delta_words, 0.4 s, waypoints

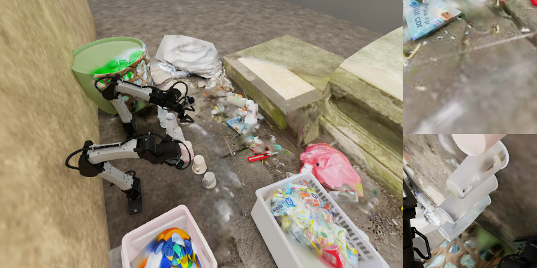R -171 766 553, 9 65 75, -61 64 -47, 94. L -56 825 833, 81 58 -2, -3 0 -100, 93. Camera 1034, 0 77 64, 100 0 0

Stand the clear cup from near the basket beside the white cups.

R right 0 open 1 L right 1 up 3 tipaway 0 open 1
